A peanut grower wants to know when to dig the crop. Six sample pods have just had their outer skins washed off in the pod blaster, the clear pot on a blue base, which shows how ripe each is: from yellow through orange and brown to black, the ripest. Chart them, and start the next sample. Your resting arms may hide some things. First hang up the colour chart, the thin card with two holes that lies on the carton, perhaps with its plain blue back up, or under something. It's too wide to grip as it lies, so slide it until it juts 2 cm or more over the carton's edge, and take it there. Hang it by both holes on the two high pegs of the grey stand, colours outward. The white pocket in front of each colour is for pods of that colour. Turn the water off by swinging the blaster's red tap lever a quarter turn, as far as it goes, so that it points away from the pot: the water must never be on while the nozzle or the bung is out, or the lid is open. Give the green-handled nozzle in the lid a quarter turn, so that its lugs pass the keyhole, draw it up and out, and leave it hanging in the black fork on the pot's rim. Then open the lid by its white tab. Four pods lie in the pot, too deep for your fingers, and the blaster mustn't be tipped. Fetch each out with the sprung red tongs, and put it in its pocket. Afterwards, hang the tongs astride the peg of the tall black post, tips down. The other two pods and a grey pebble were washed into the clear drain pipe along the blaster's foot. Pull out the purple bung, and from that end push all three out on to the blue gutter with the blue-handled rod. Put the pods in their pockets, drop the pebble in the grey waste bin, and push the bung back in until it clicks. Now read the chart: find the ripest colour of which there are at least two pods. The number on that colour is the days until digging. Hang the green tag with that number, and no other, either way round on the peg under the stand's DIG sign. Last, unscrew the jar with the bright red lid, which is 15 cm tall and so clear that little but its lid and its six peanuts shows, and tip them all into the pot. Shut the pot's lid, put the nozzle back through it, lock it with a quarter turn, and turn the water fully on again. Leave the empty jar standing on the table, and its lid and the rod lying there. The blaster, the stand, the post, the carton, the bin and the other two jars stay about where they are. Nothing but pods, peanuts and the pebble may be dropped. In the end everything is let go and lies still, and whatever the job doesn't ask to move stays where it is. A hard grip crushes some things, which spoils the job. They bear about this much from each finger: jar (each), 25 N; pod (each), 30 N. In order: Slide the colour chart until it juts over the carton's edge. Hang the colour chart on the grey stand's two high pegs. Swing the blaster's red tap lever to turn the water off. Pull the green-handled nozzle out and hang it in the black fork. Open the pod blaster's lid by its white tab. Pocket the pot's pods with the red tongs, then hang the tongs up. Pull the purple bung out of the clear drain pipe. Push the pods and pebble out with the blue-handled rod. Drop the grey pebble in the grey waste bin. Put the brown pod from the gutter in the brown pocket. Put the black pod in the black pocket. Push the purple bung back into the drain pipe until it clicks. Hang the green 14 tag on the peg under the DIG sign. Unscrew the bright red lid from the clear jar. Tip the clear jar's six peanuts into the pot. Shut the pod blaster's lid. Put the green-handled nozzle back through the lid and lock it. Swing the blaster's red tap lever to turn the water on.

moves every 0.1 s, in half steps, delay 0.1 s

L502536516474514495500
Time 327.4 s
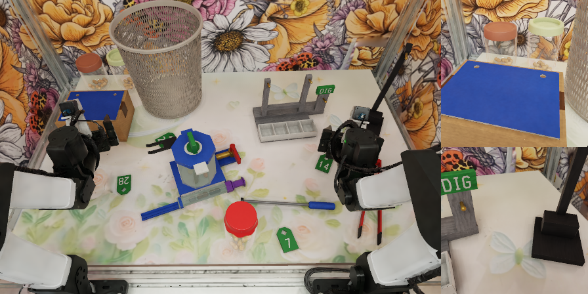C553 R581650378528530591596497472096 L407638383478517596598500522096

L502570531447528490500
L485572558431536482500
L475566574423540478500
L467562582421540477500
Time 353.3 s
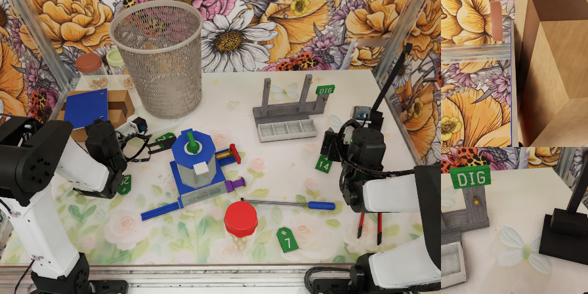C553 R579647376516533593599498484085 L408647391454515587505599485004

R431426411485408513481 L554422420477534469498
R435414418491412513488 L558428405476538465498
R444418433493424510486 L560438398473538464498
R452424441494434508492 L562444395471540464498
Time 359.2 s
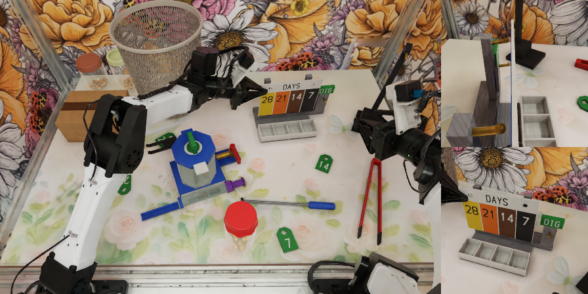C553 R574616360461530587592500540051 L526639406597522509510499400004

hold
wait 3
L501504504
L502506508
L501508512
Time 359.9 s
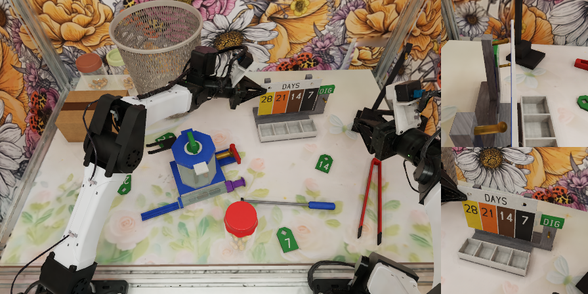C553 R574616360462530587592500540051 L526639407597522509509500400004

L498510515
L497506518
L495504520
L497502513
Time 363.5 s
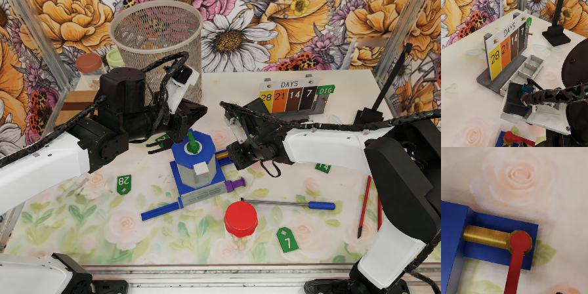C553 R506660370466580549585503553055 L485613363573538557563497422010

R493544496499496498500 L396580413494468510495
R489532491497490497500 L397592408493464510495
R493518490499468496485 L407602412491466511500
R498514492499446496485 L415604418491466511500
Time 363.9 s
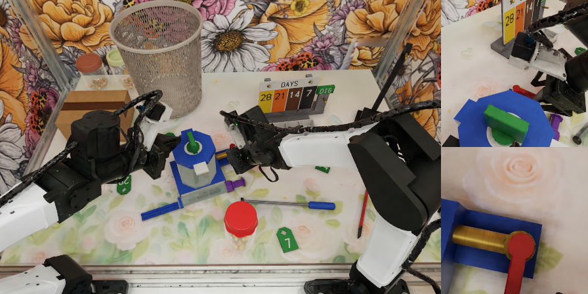C553 R506665371466581549584503554052 L471624349564541565572497431000

R512516497497430497480 L425598432491470513500
R526518503497424497488 L433592440491472513500
R523518508495420497489 L451572451494480510500
R518518514495420495495 L463556458497488505500
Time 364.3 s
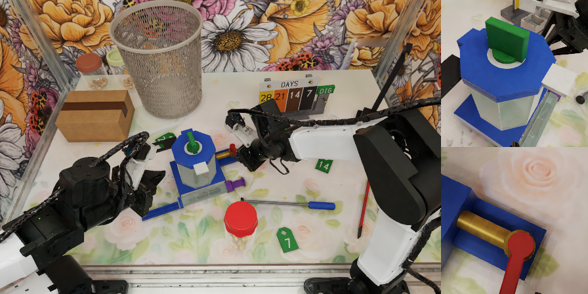C553 R509665372455580538567502575028 L462636337557544569578498438000

R510514520495424495500 L473538477497490505500
R503510524495428497500 L478528489497490505500
R494506523496436499500 L484522496499492504500
R491504526496444501500 L487518497499492504500
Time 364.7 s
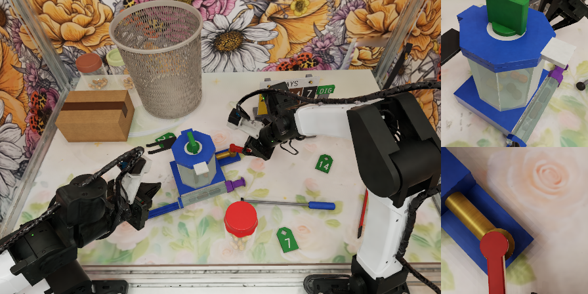C553 R512667379447582521539502592025 L460639333555545570579497439000

R489500528499458502500 L487518497499494504500
R485498529501466504500 L487516497499494504500
R486496523502480506500 L489514499
R488496518502490506500 L493510498
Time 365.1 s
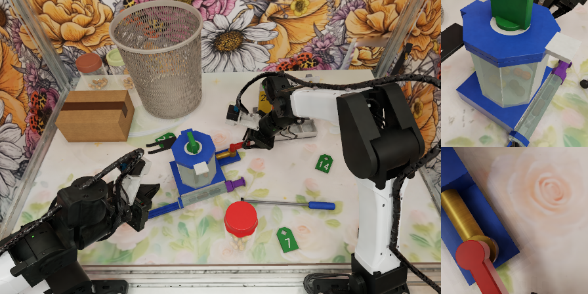C553 R511667384445583510521502598025 L459641333553546571581498441000

R489496513502496508500 L498504499
R489496513502496508500
R490498509500496506510
R491500505497496505510
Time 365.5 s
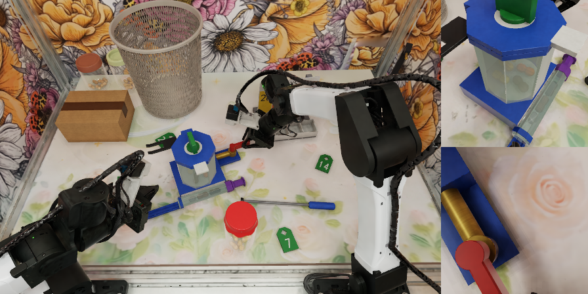C553 R511667384445583509519502598027 L458642333552546572581499442000

R496476501495498504506
R502454493491500505500
R500414500496516509500
R497380505504532513500
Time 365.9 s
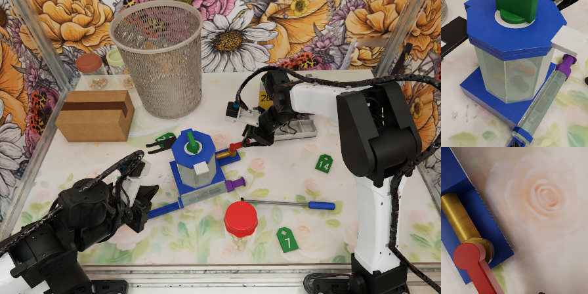C553 R511664385445583510520502598035 L458642333552546572582499442000

R472346489513558523500
R453334474521580531500
R439358445520590536500
R428376437521596538500
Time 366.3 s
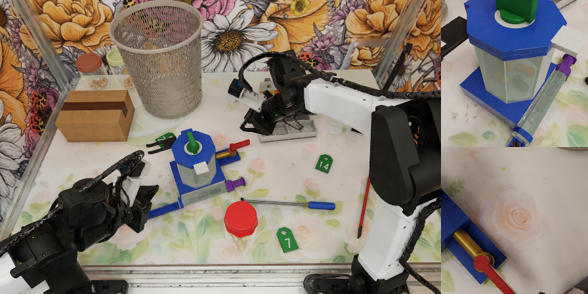C553 R509643382443576532545496589035 L458642333552546572582499442000

R436398441521598538510
R447410446523600537510
R454430448522592535507
R460446447522586533500
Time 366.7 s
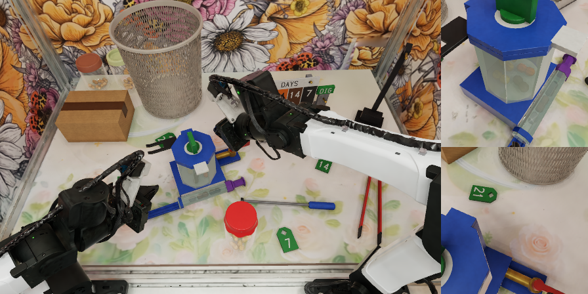C553 R494628366450563560574496567044 L458642333552546572582499442000

R469466455520574528500
R473478458517564524500
R472490466513544517500
R463500471509530510500
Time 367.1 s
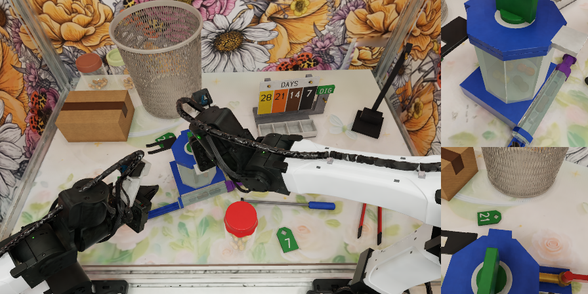C553 R485623355462552577590501544046 L458642333552546572582499442000

R473494487507518509500
R483484499506514507500
R497484505505512505500
R498484507505508503500
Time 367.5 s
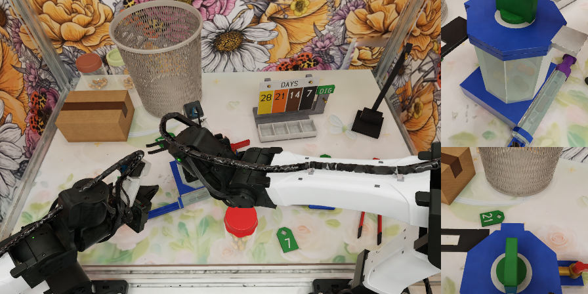C553 R482625351467550580593502537046 L458642333552546572582499442000

R495490504502506501500
R494492502
R494494502
hold
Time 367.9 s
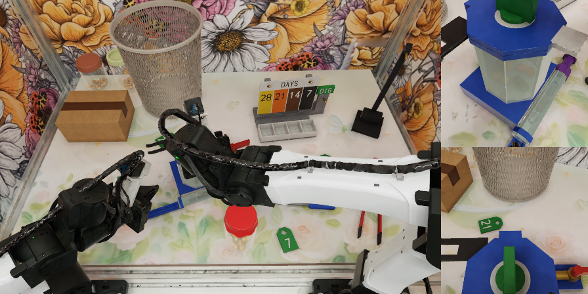C553 R482623352468548582594503535046 L458642333552546572582499442000

R499504498
hold
hold
hold
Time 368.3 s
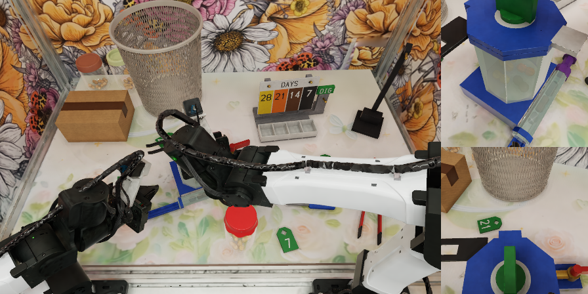C553 R481623352469548582594502534046 L458642333552546572582499442000

hold
hold
R486514516503496503500
R473526530504494507500
R473544543504494505500
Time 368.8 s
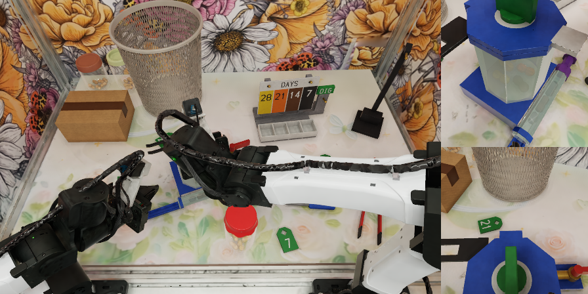C553 R480624352469547582594503534046 L458642333552546572582499442000

R478556546501494502500
R488556545
R491550540499496498500
R494534524
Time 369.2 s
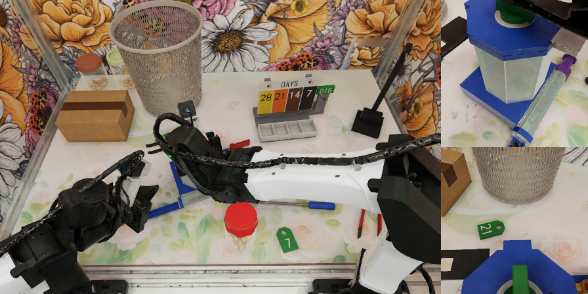C553 R477631359469547583594503534046 L458642333552546572582499442000

R499522513498496499500
R502512506
R504510505
R504510505498496501492
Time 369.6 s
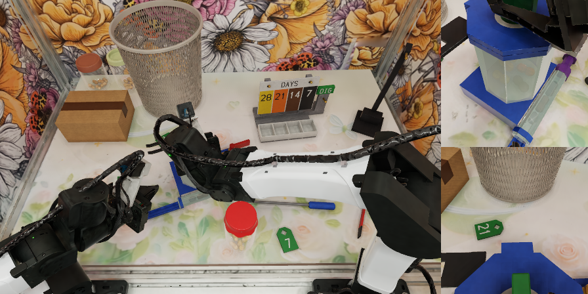C553 R476633361469547582594502534046 L458642333552546572582499442000

R504510505498496501492
R504510505498496501484
R503510503499496498484
R502508499499496498484
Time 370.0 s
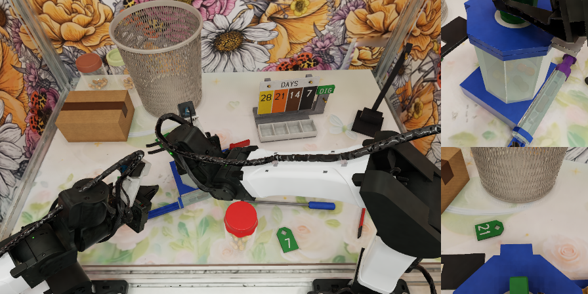C553 R477634361468548582594503535029 L458642333552546572582499442000

R501504498499498498485
R500500500500500500487
R500498500500500500492
R497498497500498500495
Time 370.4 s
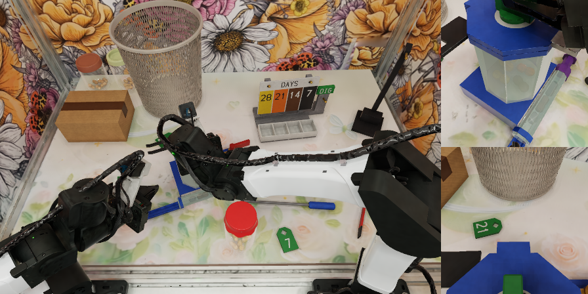C553 R477635362468548582594502535011 L458642333552546572582499442000

R497498497
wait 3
R493496498501494502490
R484494496501490502490
R474492491503468503490
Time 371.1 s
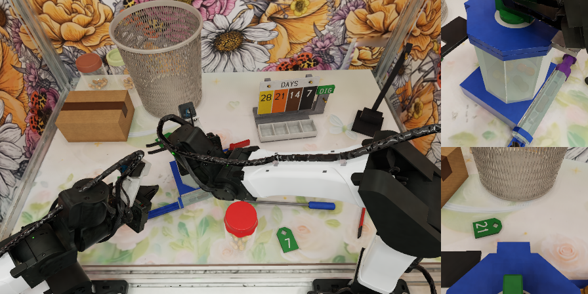C553 R477635362468548582593501536011 L458642333552546572582499442000

R464488483503444503490
R461490474501422504490
R460490468501408504490
R464494462501402504490
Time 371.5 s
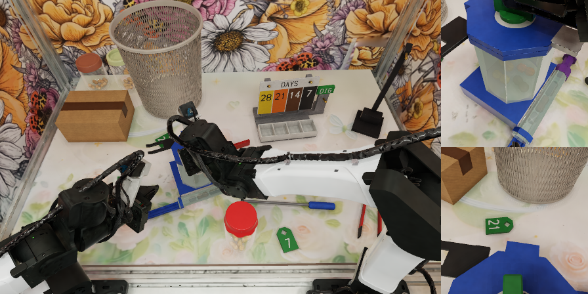C553 R477635362457548576587500550011 L458642333552546572582499442000

R467496455501398502490
R472500452501400502490
R480504450501400502490
R486506450500402500490
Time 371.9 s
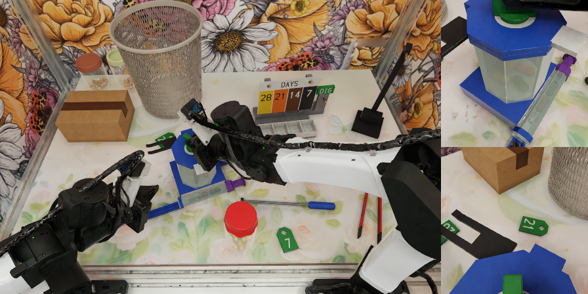C553 R476635361427548549556501583011 L458642333552546572582499442000

R489508447498404499490
R495512445493404498490
R503514443489406497490
R505512445487410497490
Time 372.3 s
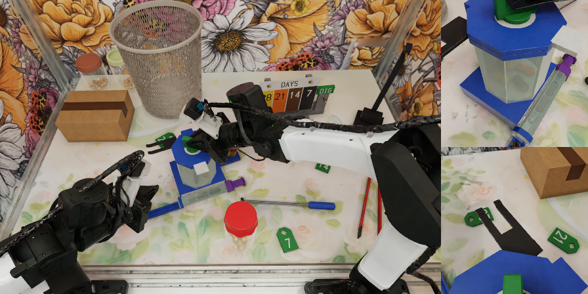C553 R476635360414548518519498598011 L458642333552546572582499442000

R510512445485414498490
R511510451485424498490
R513506457485434498490
R508504469487448499490
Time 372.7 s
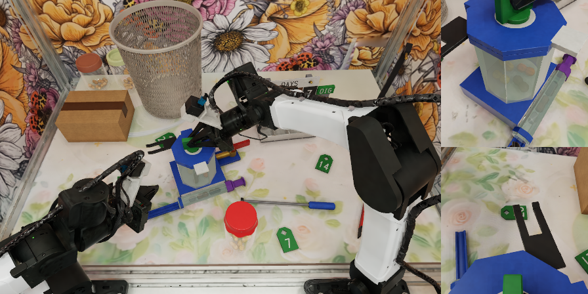C553 R475635360414549486482498598011 L458642333552546572582499442000

R505502480487460499490
R501500487490476501490
R498498494492488502490
R498498494494496502490
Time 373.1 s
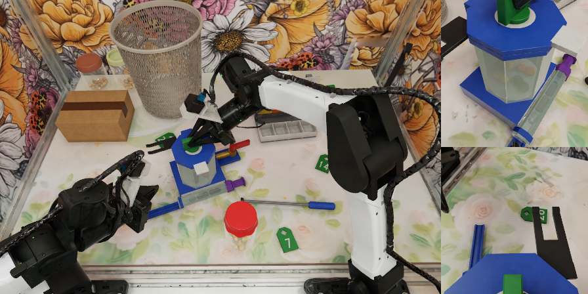C553 R475635360418549470466500594011 L458642333552546572582499442000

R498500494492498500490
R499492490489498499490
R503484489489498497490
R504464486487498497490
R506448484486498496490
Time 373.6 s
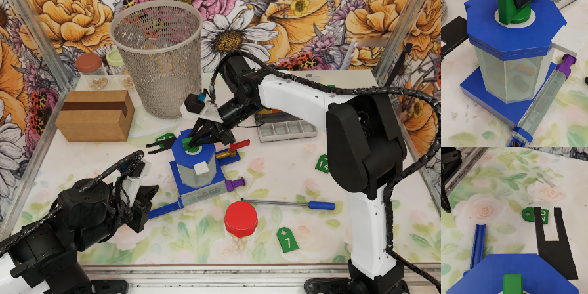C553 R475634359418549470465500594011 L458642333552546572582499442000

R507430481484498496490
R509418479484498496490
R508410483486500496490
R504408486487500497490
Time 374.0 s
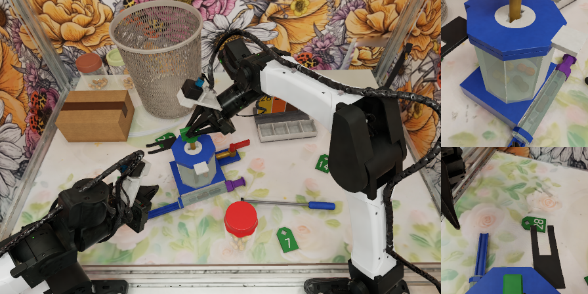C553 R475623359419549469465501594011 L458642333552546572582499442000

R480426495489502499490
R457450502489502499490
R438488501486504496490
R420510498483502492490
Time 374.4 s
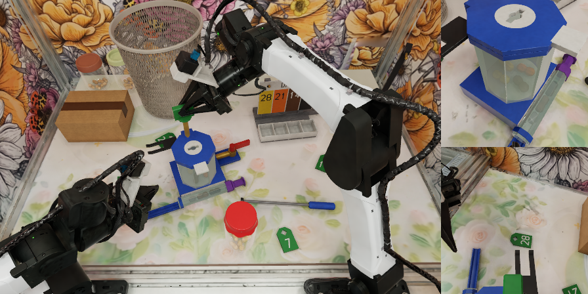C553 R472609362416547472466496594011 L458642333552546572582499442000

R415520493483502492490
R416514497488502493490
R431508499493500496490
R440502500496500499490
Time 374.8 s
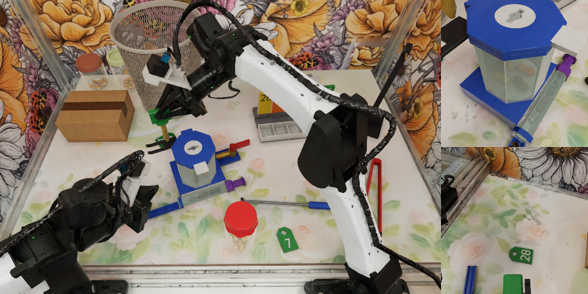C553 R458612362418548469465499594011 L458642333552546572582499442000

R466502497493500498490
R485506492491502496490
R495506491490502494490
R497504490492502494490
